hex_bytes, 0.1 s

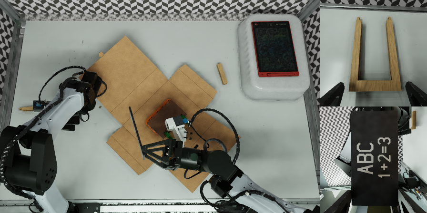R -32 636 37, -99 -4 16, -6 99 -13, 68. L -356 816 178, -73 68 -6, -8 1 100, 89. Camera 851, 1 97 25, 100 -1 0

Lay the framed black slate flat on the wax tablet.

8008008008008008006BB7ED80082D800800800071
